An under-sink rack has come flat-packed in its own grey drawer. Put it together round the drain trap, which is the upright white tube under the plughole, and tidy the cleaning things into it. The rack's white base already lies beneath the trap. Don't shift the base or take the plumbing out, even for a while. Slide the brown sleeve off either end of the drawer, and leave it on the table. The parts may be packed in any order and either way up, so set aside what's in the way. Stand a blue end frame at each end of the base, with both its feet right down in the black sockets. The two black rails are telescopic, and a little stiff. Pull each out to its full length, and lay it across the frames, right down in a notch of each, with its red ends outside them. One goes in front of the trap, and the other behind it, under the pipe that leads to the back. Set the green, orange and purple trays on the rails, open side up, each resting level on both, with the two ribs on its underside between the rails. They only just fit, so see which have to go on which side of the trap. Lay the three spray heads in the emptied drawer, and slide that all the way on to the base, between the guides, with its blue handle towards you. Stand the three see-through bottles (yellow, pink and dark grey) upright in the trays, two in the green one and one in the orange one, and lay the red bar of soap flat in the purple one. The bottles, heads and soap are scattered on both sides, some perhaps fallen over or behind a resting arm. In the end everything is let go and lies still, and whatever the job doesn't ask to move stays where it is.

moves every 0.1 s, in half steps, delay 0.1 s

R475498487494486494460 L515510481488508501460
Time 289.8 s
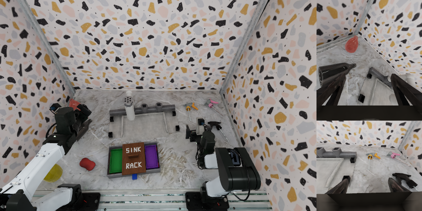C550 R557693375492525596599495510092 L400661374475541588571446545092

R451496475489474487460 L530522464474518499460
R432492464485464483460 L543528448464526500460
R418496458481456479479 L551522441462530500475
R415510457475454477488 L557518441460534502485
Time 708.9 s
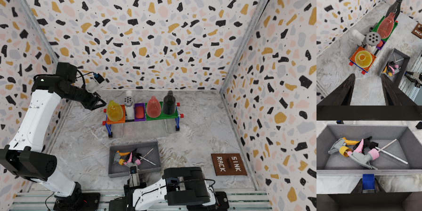C550 R476712310487559580599499516024 L437640374550577541565498424054

R559488551498506498490
R538488534
R528486529
R521486525
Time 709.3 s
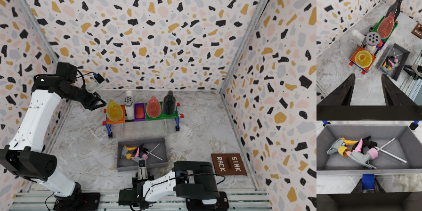C550 R485712317490559580599500512024 L437640374550577541565498424054

R528484529500500500490
R519484523
R507484522
R499484522
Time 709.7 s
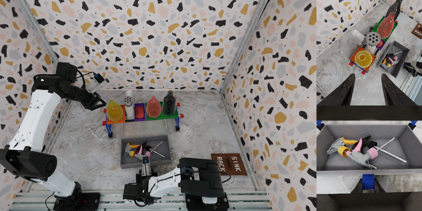C550 R489712321491560579599500511024 L437640374550577541565498424054

R499484524
R499484524
R499484522
R497484520
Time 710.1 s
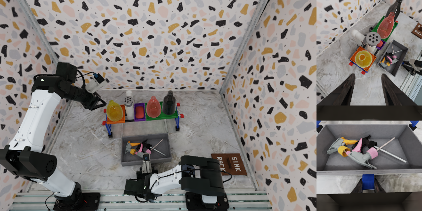C550 R489712324491560579599500511024 L437640374550577541565498424054

R497484520
R497482516
R497484514
R497486512
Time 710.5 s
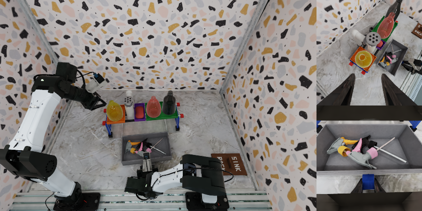C550 R489712325491560579599499512024 L437640374550577541565498424054

R497486512
R497486512
R497486510
R495486510
R495486510
R491486515
R485486517
R485486517
R481486519502502502490
R475486521
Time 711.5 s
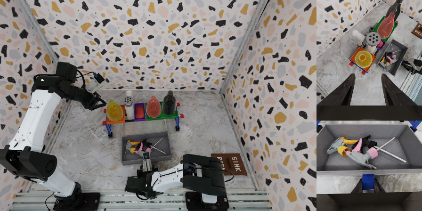C550 R489712325491560579599498513024 L437640374550577541565498424054

R477486521
R479486521
R485486519
R485486519
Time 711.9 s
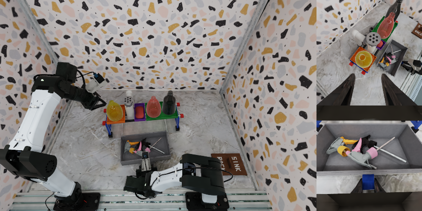C550 R488712326491561579599498513024 L437640374550577541565498424054

R485486519
R485486519
R485488519
R487488519
R487486519504504502521
R487486519504504502521
R485486519504504502519
R484488509
R486490509
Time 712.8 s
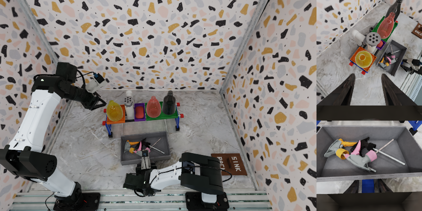C550 R488711328492561579599498511044 L437640374550577541565498424054

R491490515
R491492521504500504500
R491492525506502506500
R491494525506502506500
